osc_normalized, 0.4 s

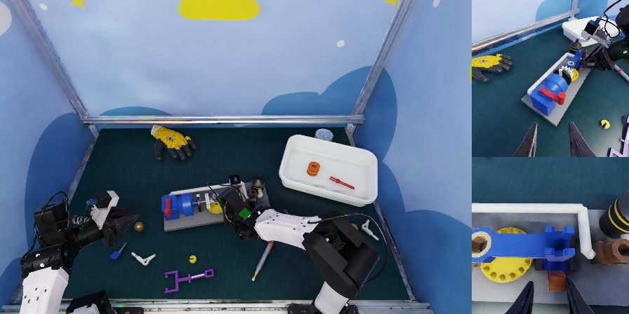R 329 -61 63, 67 14 -73, 18 -98 -2, 31. L 233 235 198, 65 -66 -38, -71 -70 -1, 32. Camera -125 -58 883, 64 -1 -77, -1 -100 0

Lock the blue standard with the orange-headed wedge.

[-0.039, -0.007, 0.006, -0.003, 0.013, -0.001, 0.34, 0.000, 0.000, 0.000, 0.000, 0.000, 0.000, 0.32]
